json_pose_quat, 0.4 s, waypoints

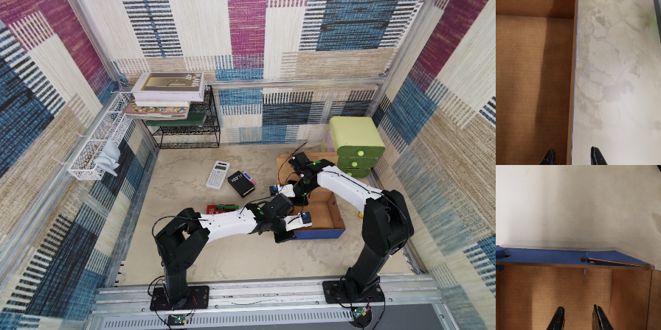R 308 -109 107, 0 37 -93, 100 4 2, 24. L 190 -116 84, -1 -64 -77, -100 -4 4, 26. Camera -109 46 883, 63 0 -78, -3 -100 -3
{"right": {"position": [0.308, -0.109, 0.107], "rotation": [0.131, -0.680, -0.708, -0.137], "gripper": 0.024}, "left": {"position": [0.190, -0.116, 0.084], "rotation": [0.246, 0.682, -0.649, 0.230], "gripper": 0.026}}

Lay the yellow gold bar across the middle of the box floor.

{"right": {"position": [0.315, -0.105, 0.151], "rotation": [0.127, -0.672, -0.708, -0.177]}, "left": {"position": [0.194, -0.107, 0.157], "rotation": [0.271, 0.662, -0.644, 0.272]}}
